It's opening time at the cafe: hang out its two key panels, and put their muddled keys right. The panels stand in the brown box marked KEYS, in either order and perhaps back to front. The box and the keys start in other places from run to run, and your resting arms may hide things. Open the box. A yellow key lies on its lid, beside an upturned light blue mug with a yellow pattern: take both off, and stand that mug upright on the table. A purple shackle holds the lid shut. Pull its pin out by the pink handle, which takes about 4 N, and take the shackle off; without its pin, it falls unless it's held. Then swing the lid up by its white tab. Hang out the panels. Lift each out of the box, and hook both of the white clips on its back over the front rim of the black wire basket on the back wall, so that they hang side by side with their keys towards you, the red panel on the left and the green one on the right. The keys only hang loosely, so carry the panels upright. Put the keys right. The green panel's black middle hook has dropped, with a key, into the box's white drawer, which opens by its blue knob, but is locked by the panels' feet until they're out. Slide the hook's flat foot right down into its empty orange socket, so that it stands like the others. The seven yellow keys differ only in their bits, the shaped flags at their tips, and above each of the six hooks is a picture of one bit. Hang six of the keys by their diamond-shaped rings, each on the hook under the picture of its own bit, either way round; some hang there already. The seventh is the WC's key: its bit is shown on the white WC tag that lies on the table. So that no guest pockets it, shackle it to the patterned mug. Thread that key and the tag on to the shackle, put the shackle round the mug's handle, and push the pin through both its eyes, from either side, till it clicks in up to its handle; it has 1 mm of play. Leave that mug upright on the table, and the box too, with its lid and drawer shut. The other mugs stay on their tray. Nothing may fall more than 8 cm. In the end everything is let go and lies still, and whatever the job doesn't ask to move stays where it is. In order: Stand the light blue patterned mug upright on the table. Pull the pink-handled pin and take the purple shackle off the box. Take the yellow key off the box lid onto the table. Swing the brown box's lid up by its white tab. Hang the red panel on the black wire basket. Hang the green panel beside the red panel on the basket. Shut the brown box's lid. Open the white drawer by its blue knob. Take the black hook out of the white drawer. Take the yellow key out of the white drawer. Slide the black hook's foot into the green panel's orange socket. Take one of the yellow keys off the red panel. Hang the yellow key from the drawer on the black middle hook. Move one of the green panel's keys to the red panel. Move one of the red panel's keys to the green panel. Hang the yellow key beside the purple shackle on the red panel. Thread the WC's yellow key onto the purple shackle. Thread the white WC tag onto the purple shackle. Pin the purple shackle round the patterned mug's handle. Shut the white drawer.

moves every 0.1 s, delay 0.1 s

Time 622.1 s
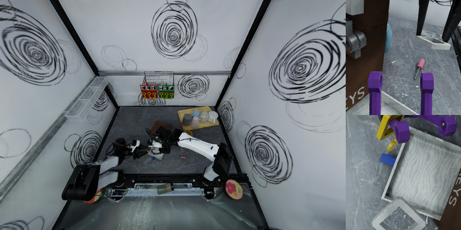C550 R479679323457590504500496600027 L456687323599513511513485402040

R523476500508479511490 L537500488500508503490
R524478497508479510490 L537496493501507503490
R524479496508478510490 L538490497504506502490
R524480495508478510490 L539485501506505500490
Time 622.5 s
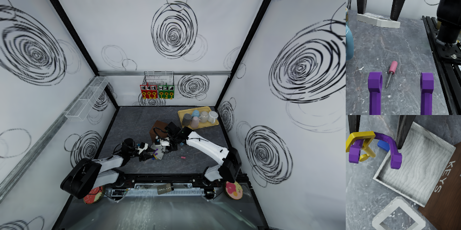C550 R487676325451587503487489599027 L468686317599515497499487401040

R524481494508479510490 L539486501506505499490
R523482492508479510490 L537489501505504499490
R515484490506483509490 L525491503504502500490
R514485489507483509490 L521491504504501499490
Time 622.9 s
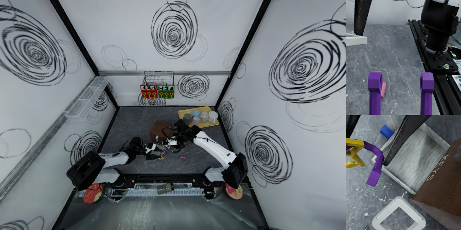C550 R497673327444583502472479594027 L482682315598515487488494401040

R513486489506484509490 L519493504503500499490
R515486490506485509490 L520496502502501500490
R513485490506486508490 L517496502502501500490
R508487489505488507490 L513495503
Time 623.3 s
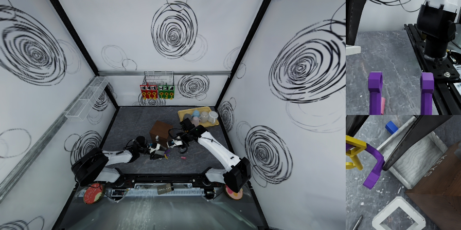C550 R502671327441581501465473590027 L487680315598514484485497401040

R507488488504489507490 L507498503
R506489489503490507490 L503500503
R507488489503491507490 L501501504
R506488489503491507490 L501501504
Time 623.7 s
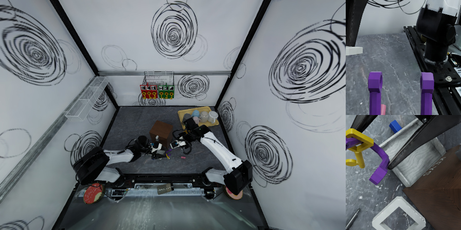C550 R505671327438579500459468585027 L490679315598514484484499401040

R506488489503491507490 L501501503
R505489489503492506490 L500500503
R502490489501494505490 L500500502
R499491489500495504490
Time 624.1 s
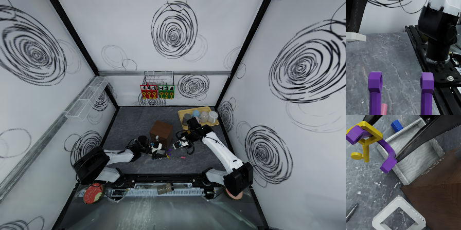C550 R507670327436577499455464582027 L490679316598515485485499401040

R498491490500496504490
R498491491499497504490
R498491491499498504490
R498492492499498504490
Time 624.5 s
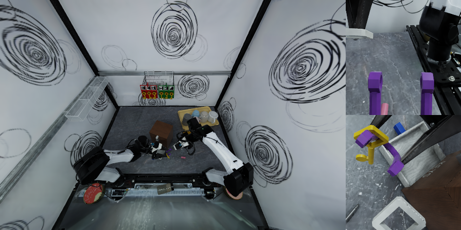C550 R507669326435576498454463580027 L490679316598515485485499401040

R499493495
R499496498
hold
hold
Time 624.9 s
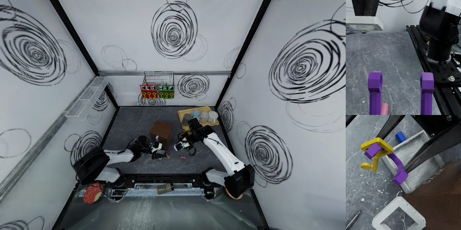C550 R507668324433574496454462580027 L490679316598515485486498401040

R500499502
R500499502
R500499502
hold
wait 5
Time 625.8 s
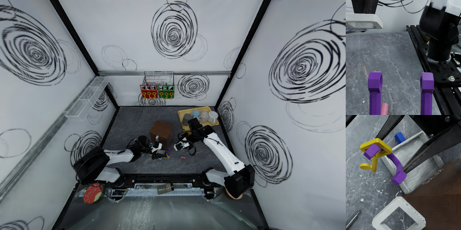C550 R507667324433574496454462580027 L490679316598515485486498401040

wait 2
R494503497
R489505494
R486507493
R490508494
R494510497500502498490
R495511499500502498490
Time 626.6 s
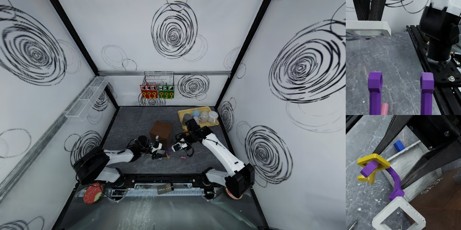C550 R503667323432573495453461579027 L490679316598515485486498401040

R494512497500502497490
R496511497500502497490
R497512499500502497490
R498514501500502498490
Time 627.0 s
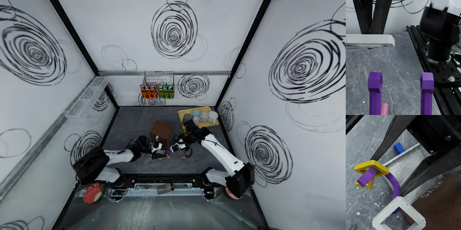C550 R501669322432573495453461579027 L490679316598515485486499401040

R497515500
R498513499
R499510499
R500509500500502497490
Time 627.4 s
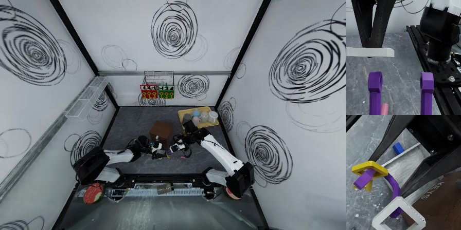C550 R500670322431573495453461579027 L490679316598515485486499401040

R501510499500502497490
R501510499500502497490
R501508499
R501503500
